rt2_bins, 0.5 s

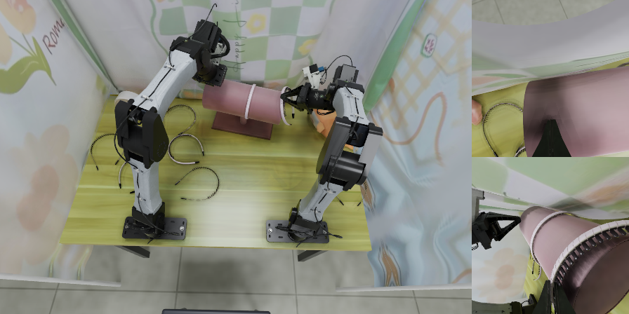R 393 -179 210, 38 85 -36, 20 -46 -87, 5. L 457 52 214, 47 -17 -87, -35 -94 0, 0. Camera -185 -21 885, 46 0 -89, 2 -100 2

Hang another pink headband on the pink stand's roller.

0 128 128 128 127 127 129 255 128 128 128 128 128 128 255
